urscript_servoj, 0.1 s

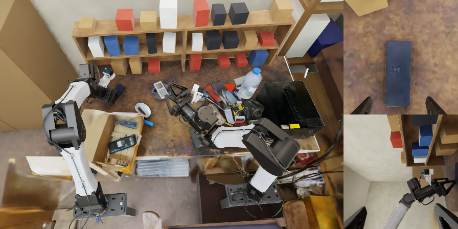R joints 42 100 41 70 4 93, 367 3 256, 78 60 18, 10 16 -98, 95. L joints 4 127 95 -34 16 29, 515 296 51, 41 -25 -88, -49 -87 1, 75. Camera -86 19 914, 47 -3 -88, -7 -100 -1
servoj([0.7328, 1.7532, 0.7136, 1.2160, 0.0688, 1.6181]) # right
rq_move(0) # right
servoj([0.0629, 2.2121, 1.6515, -0.5925, 0.2733, 0.5101]) # left
rq_move(54) # left

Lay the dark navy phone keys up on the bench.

servoj([0.0543, 2.2555, 1.6694, -0.5556, 0.2716, 0.5068]) # left
rq_move(56) # left
